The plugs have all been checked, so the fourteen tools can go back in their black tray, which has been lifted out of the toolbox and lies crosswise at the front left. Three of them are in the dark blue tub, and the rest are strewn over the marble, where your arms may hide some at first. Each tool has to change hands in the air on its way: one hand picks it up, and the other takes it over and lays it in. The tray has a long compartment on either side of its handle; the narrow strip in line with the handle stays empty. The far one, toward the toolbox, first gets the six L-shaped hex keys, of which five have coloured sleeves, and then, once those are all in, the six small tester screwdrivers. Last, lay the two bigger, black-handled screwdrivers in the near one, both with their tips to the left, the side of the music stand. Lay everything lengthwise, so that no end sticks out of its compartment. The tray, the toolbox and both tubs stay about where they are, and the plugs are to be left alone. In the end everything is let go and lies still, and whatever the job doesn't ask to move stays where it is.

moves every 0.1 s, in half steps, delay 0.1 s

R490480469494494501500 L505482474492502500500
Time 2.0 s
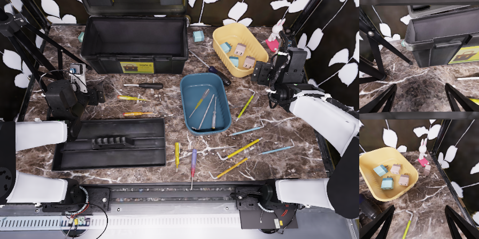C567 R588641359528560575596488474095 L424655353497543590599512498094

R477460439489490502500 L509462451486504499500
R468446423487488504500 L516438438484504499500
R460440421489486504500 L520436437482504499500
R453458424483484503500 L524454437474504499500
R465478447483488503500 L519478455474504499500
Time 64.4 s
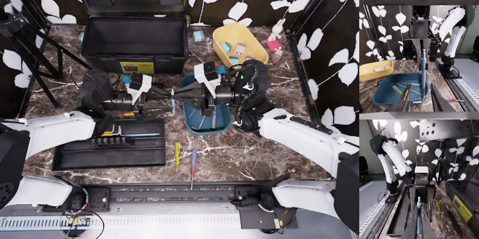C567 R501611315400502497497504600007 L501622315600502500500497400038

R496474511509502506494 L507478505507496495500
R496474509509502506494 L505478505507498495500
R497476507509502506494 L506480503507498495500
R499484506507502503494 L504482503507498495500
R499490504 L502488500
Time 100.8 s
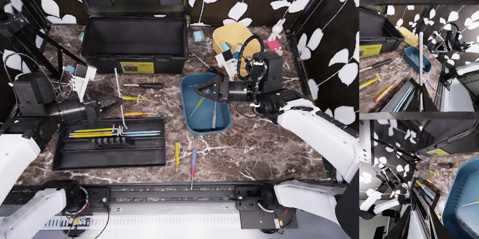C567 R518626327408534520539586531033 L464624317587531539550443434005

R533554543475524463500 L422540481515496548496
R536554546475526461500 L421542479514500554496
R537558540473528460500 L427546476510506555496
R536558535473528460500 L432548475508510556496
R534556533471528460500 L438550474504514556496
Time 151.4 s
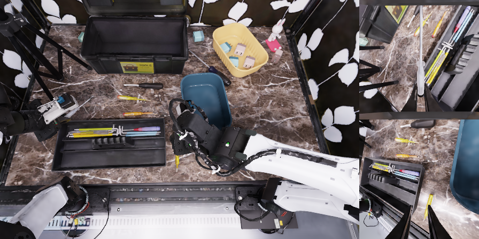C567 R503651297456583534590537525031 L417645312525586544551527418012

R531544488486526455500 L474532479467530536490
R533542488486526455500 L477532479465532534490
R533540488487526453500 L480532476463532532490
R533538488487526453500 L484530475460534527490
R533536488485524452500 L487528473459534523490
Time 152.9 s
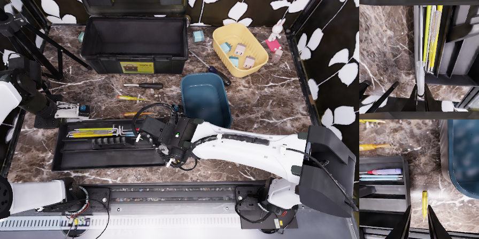C567 R502659296493596528600506502031 L410656313498600506506506400012

R530532492497502483500 L509518473487502495490
R530530492497502483500 L509516473487502495490
R532530490497502483500 L509514473487502495490
R532530490497502483500 L510514471487502495490
R528526491497502485500 L510514471487502495490
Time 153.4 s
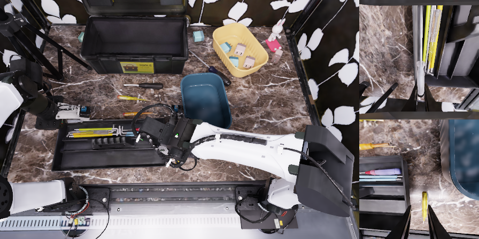C567 R502661296495596528600505502031 L410657313498600506506506400012

R517516495498502489500 L509514473487502495490
R511506498 L508510479489502496490
R507502497 L505504487493500497490
R504500499 L503502493
L503500496
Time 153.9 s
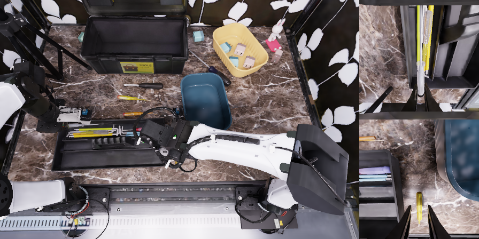C567 R505664295500596527600500501031 L411659310499600500505500400012

hold
hold
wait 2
R496514501 L500520508
R493530503500502502500 L499538514
R495542503 L500548512
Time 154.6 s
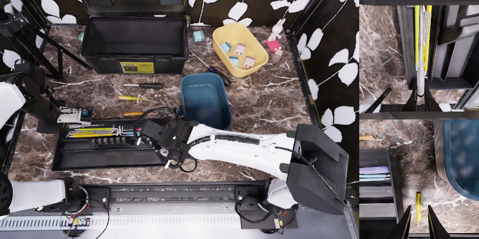C567 R505664295501596527600499501031 L411660309500600499505499400012

R496544501 L497542514
R493532503 L499528516510500502490
R489522506503502507500 L499520518510500502490
R489518504503500507500 L499514516508500502490
R491516504 L497512514508500502490
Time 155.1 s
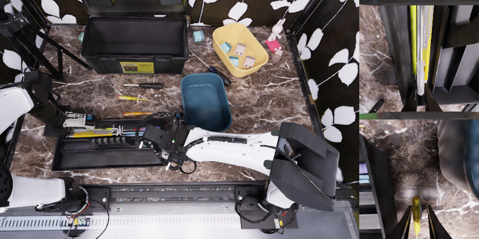C567 R506671295502596527600498500031 L411668308500600497505497400012

R493512503 L498506512506500501490
R493506503 L500502510
R493504503 L498500512
R495504503 L498500510
R495504503 L500500510
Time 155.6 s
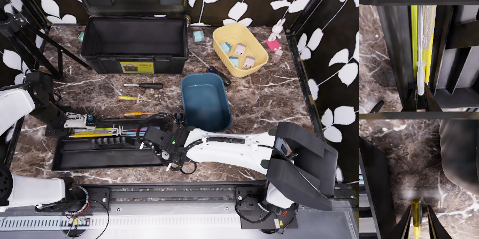C567 R506673295501596527600499500031 L411669309500600499505499400012

R495504503 L498500508
R496504501500500502469 L499500506502500500514
R496504501500500502469 L501500504502500500509
R500504500500500500487 L500500502500500500507
R502504500498500500486
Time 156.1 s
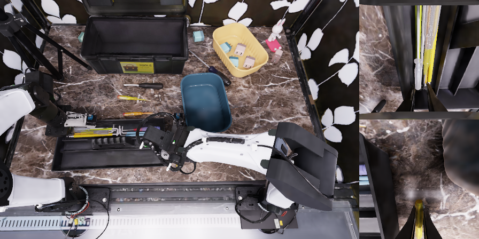C567 R505673295500596528600500500014 L411669310500600500505500400022

R502504498498500498486
R502504498
R502504498
R497480504500500500490 L507470503504496499500
R491454506502498502490 L515442507509494496500
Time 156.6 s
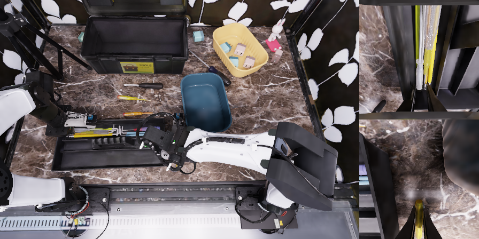C567 R505673295500596528600500500014 L411669310500600500505500400021

R486440512506492511490 L528422512520484492500
R481430515510486522490 L536412515529474485500
R481422515516482532490 L549420507532468482500
R483418513519478538490 L558428505533464478500
R485422515519478540490 L566436505532464471534
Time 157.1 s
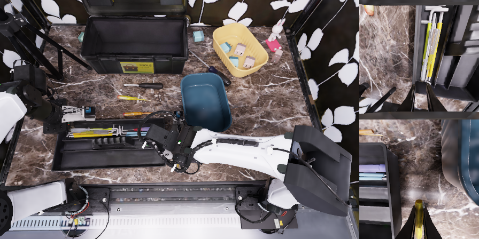C567 R505667295493595530600505506014 L417656312505599515515514402021

R482424517519478540490 L571446499531464467534
R480424519518476542490 L574454498528464462518
R479422516520476543490 L577456502528466461500
R476420518520474545490 L579454511529466457500
R474418519520474545490 L580452517529468455500
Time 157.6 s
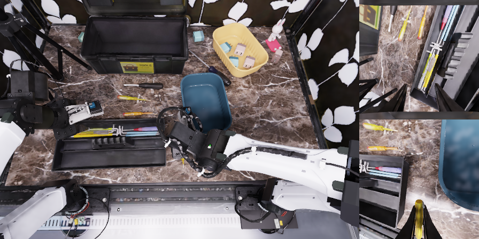C567 R507659297473589537596521519014 L431647310518592535535527410054

R472418521520474545490 L581452522528470450500
R472416521522472545490 L581450526528472448500
R472416519524472545490 L583448526527474446500
R472412521524470547490 L586446529525476446500
R472410521524470547490 L588442529523480443500
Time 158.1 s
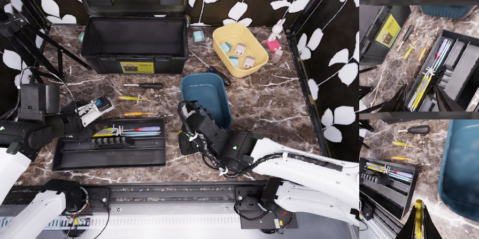C567 R508652300453579539587536532014 L447641310536579549553525419054

R472406521526470548490 L588440531521482441500
R472406519527468548490 L586438531522484439500
R474404517527468548490 L588434529520486437500
R474400517529468548490 L585430526519490434500
R474398517529466548490 L583426526517494434500
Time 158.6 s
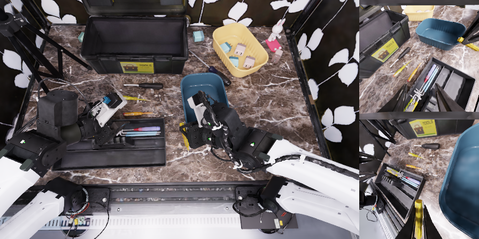C567 R508645305435565539575549545014 L465637311556563555563511423054

R477396516531466549490 L577424525517498434500
R479396516531466549490 L575424522515502434500
R479394512533466549490 L570426519512506435500
R479392512535464550490 L566424515510512435500
R480392510536464548490 L563422512510516437500
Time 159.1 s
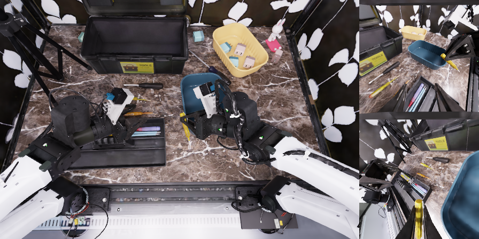C567 R508637310419547535558558557014 L478634312574542553562488423054

R482398511536464548490 L560422507510518437500
R484402507534464545490 L555422502508524438500
R487402506536464546490 L549422497507528440500
R487398506536466546490 L544422496507532442500
R487398502536466546490 L538424493507534444500
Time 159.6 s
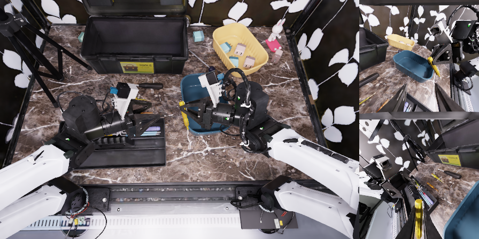C567 R507629315407525527537562569014 L489631313589521540545465418054

R486398499536466544490 L530426492504536448500
R486396497536468544490 L524428490505538452500
R485404493538468544490 L526428493504540456500
R485408493540470544490 L527426499506542456500
R481412492538476536490 L528420503513528466500
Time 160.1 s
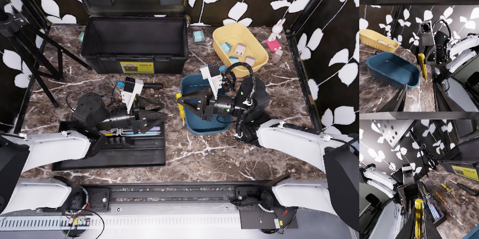C567 R504624319401503515514562577014 L497630312598502518516445418054

R481410492536484527490 L520424502517516475500
R481408490533488521490 L515426499520506481500
R483422493528492515490 L514442503517502485500
R480434488520492512490 L516446501516500489500
R478436486517492509490 L516446501514498490500
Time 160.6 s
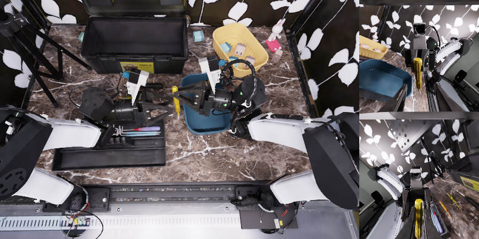C567 R501617320401492509503556583014 L501624313599492507502445417054

R484442489515494509490 L512452502512496492500
R489448492515496507490 L505456505512494492500
R495452495513498507490 L500460510514492492500
R497452493513498507490 L500462510514492490500
R497448493515498509490 L498462510514492490500
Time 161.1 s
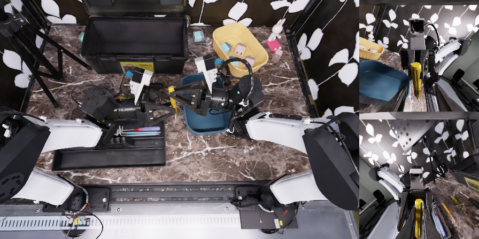C567 R499616319401492507501556583014 L503622312600492505500444417054

R497448493517498509490 L498462510514492490500
R497452493517498509490 L498462508514494490500
R501464494513498507490 L499470504512496492500
R501480494507500503490 L500484502507498495500
R501492496 L500496500
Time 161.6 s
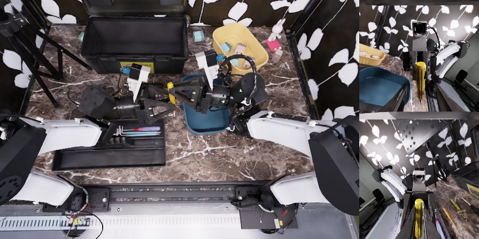C567 R499610319401489506499551586014 L503618313599488507500449414054

hold
hold
R500504502
R500504502
R500504502
R500504500
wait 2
R500504502
hold
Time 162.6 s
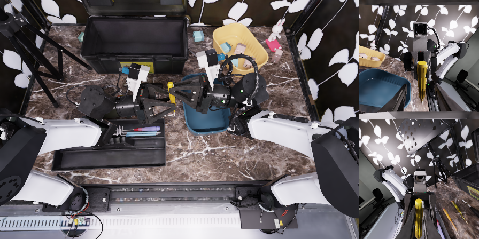C567 R499609318401488506499550587014 L503617313599487508500450413054

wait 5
L500502500500500502460
L500502500500500502460
L500502500500500502464
L500502500500500500484
L500502500500500500486
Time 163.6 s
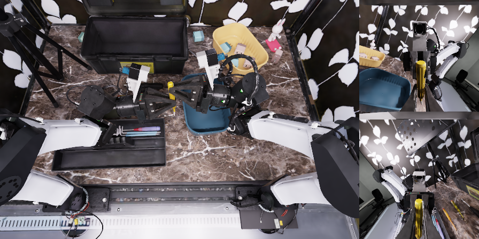C567 R499610319401488506500550586014 L503617313599488507500450413014

L500502500500500500486
L500502500500500500486
R500502498500498500522 L500502500
R500500498500498500522 L500500500
R500502498500498500518
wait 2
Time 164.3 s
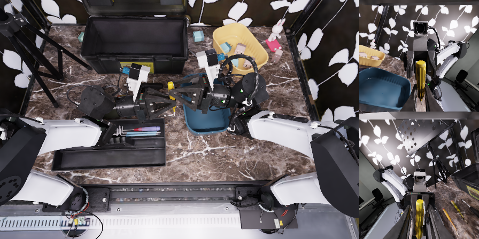C567 R499610318401488506499550587035 L503617313599488507500449414014

hold
R513504496 L472510499504494503490
R525506495 L443522497505488507490
R525508495 L446520496505490507490
R536510495499504496500 L436516494512482512490
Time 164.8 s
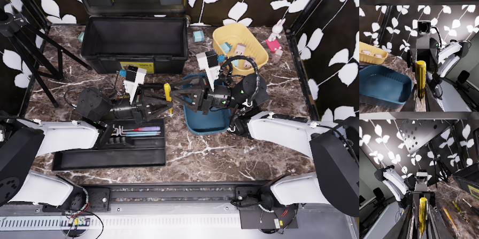C567 R500611318401488504498550587035 L499620313599490511505449414014

R546506493503506494500 L432520491515476517490
R543504490503506494500 L439524490513478517490
R549502487506506491500 L434530494512476523490
R552508483505508487500 L430540495511472529490
R545510486502508488500 L438538494505476525490
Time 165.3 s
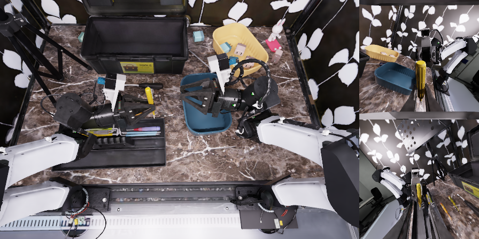C567 R507611317401491508502549587035 L487621312597497524520458411014

R546514484503508486500 L437542490507476530490
R548520485501508484500 L430554493501474535490
R541522487499508485500 L440552493498478530490
R542518484501508486500 L435554488498478534490
R544524482499508484500 L430562485494478540490
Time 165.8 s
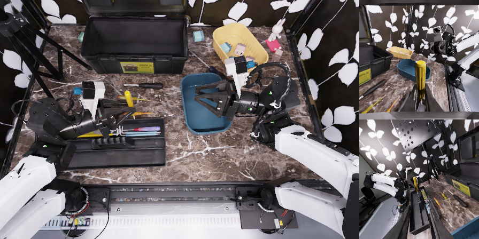C567 R516610315401497514511544589035 L474623311591508540541472413014

R538524485496508487500 L441548489496482532490
R538520483497508485500 L440536484500486535490
R538524481497508483500 L434538483498486540490
R547522480497512481500 L416540484499484547490
R547516478499510482500 L415540476500488551490
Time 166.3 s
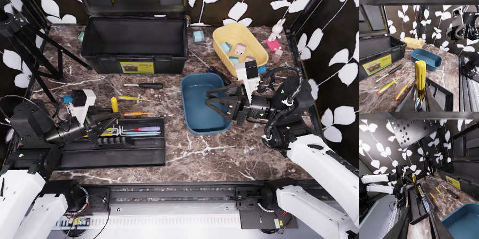C567 R523612313402504520520542589035 L460629310580527554559484421014

R541514477499510482500 L420544472496494554490
R538510481501510482500 L422548469493498556490
R537510478502510480500 L426550470491502555490
R536508480502510480500 L430550470489506555490
R536508482502510480500 L436546472489510555490
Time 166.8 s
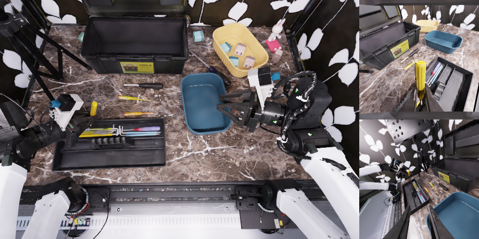C567 R531613310405514528532537588035 L442634309561551561568507427014

R534510482502512480500 L440540474488512555490
R534512482502512480500 L444538475486514554490
R532510482502512480500 L447534478484514554490
R530506483504514480500 L449534478482516554490
R528506483504514480500 L451532478478516551490
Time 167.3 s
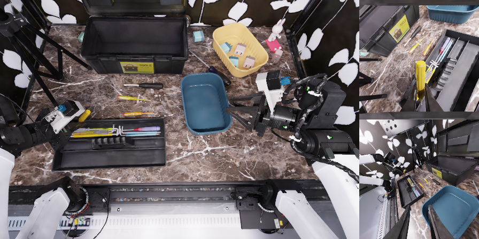C567 R538613309409523536541530586035 L430641307542573553558523422014

R527506485504514480500 L457532480476520548490
R529504487504514480500 L463530479475522546490
R527506489504514480500 L467530479471524543490
R525506486504514480500 L470528478470524541490
R523504486504514480500 L472526478466526538490
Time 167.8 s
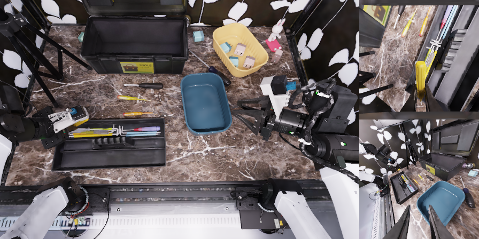C567 R542614307416531543551523583035 L423647306524589537540526412014

R525502488504514480500 L475526479466526538490
R524502490504514480500 L480524478463528534490
R524504490504514480500 L482524476462530529490
R522504490504516480500 L486522479460530527490
R522504490506516481500 L490520480460530527490
